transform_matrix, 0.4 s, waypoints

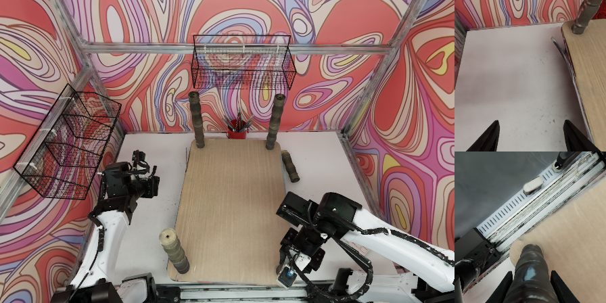R 52 -117 200, -28 26 -92, 64 76 3, 40. L 342 326 190, 77 -8 -63, -10 -99 0, 65. Camera -112 61 894, 63 -2 -78, -2 -100 1
right matrix: -0.714 0.644 -0.275 0.052 0.589 0.765 0.262 -0.117 0.379 0.025 -0.925 0.200; gripper: 0.040
left matrix: 0.630 -0.104 0.770 0.342 -0.067 -0.995 -0.079 0.326 0.774 -0.002 -0.633 0.190; gripper: 0.065

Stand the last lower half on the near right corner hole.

right matrix: -0.630 0.739 -0.238 0.053 0.686 0.673 0.275 -0.116 0.364 0.010 -0.931 0.191; gripper: 0.037
left matrix: 0.629 -0.104 0.770 0.342 -0.067 -0.995 -0.079 0.326 0.774 -0.002 -0.633 0.190; gripper: 0.066
